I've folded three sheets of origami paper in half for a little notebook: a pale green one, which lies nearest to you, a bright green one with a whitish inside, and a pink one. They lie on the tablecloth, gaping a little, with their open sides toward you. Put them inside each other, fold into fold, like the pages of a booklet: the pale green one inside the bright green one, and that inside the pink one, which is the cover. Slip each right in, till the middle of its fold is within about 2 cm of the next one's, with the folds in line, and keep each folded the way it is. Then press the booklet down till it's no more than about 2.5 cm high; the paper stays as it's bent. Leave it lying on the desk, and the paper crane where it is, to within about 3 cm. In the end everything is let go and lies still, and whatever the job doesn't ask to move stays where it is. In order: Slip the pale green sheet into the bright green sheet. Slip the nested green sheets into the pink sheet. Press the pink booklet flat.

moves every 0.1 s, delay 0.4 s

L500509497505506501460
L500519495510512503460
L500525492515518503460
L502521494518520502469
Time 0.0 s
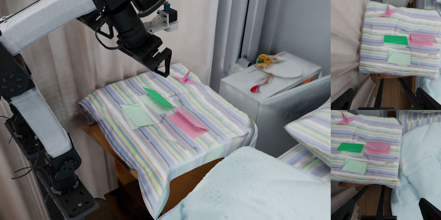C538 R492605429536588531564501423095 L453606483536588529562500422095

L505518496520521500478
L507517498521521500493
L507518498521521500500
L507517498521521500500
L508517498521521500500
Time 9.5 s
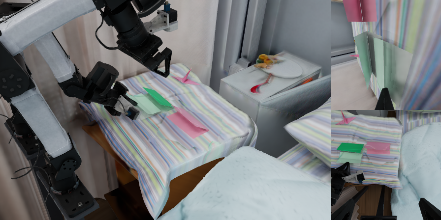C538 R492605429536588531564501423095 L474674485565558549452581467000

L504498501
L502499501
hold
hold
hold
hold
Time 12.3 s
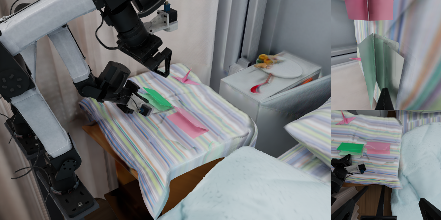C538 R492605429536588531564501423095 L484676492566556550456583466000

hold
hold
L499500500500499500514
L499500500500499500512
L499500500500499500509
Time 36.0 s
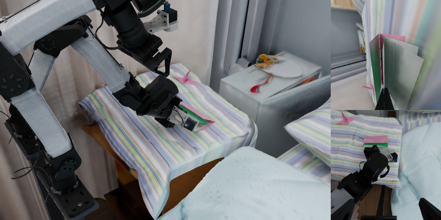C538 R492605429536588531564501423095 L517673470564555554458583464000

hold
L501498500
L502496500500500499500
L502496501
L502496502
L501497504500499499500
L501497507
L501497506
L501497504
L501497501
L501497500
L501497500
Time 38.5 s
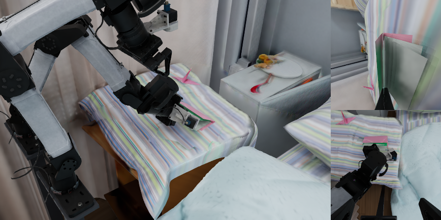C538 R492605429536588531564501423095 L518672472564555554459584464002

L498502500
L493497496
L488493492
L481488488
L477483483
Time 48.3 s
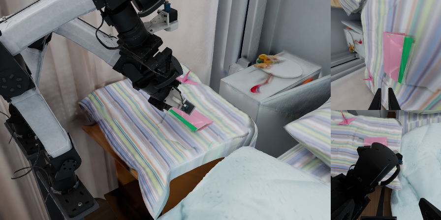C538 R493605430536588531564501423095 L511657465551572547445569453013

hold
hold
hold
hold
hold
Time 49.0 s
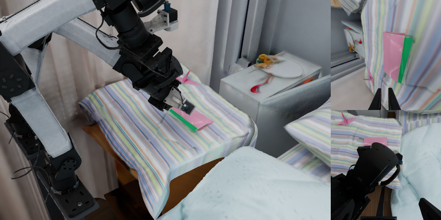C538 R493605430536588531564501423095 L511657465551572547445569453013

done
